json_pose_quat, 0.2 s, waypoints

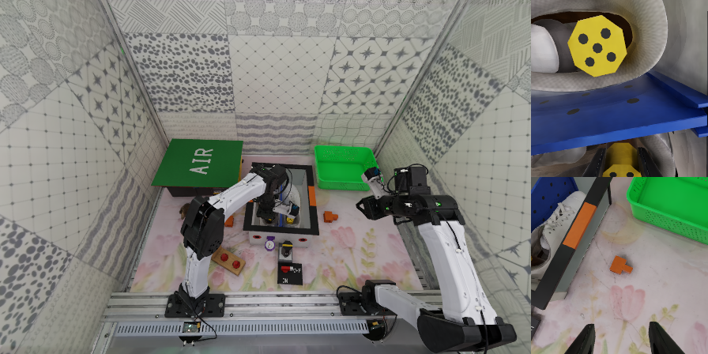R 247 -270 281, 54 19 -82, 34 -94 0, 45. L 285 40 119, -7 -15 -99, -96 26 3, 26. Camera -132 80 886, 63 -2 -77, -1 -100 2
{"right": {"position": [0.247, -0.270, 0.281], "rotation": [0.052, -0.939, -0.162, -0.299], "gripper": 0.045}, "left": {"position": [0.285, 0.040, 0.119], "rotation": [0.075, 0.606, -0.791, 0.038], "gripper": 0.026}}

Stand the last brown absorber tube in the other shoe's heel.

{"right": {"position": [0.247, -0.270, 0.280], "rotation": [0.053, -0.938, -0.165, -0.300]}, "left": {"position": [0.285, 0.039, 0.129], "rotation": [0.072, 0.603, -0.792, 0.062], "gripper": 0.000}}
